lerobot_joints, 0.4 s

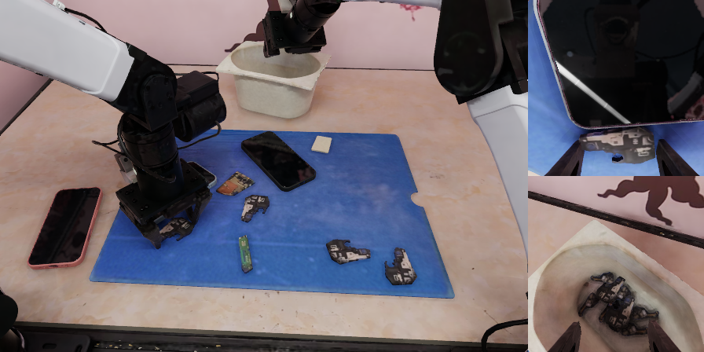R joints 28 137 125 -33 1 8, 561 -10 132, 63 31 -71, 37 -93 -9, 55. L joints -39 92 49 -47 0 -85, 194 145 15, 0 0 -100, 71 -70 0, 58. Camera -154 -1 445, 74 3 -68, 4 -100 0
{"right_j1.pos": 27.9, "right_j2.pos": 137.4, "right_j3.pos": 125.2, "right_j4.pos": -33.4, "right_j5.pos": 1.0, "right_j6.pos": 8.0, "right_grip.pos": 59, "left_j1.pos": -38.7, "left_j2.pos": 91.8, "left_j3.pos": 49.3, "left_j4.pos": -47.1, "left_j5.pos": 0.4, "left_j6.pos": -84.5, "left_grip.pos": 63}

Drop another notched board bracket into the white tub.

{"right_j1.pos": 27.9, "right_j2.pos": 137.4, "right_j3.pos": 125.2, "right_j4.pos": -33.4, "right_j5.pos": 1.0, "right_j6.pos": 8.0, "right_grip.pos": 60, "left_j1.pos": -38.4, "left_j2.pos": 91.1, "left_j3.pos": 51.5, "left_j4.pos": -50.4, "left_j5.pos": 0.9, "left_j6.pos": -84.2, "left_grip.pos": 17}
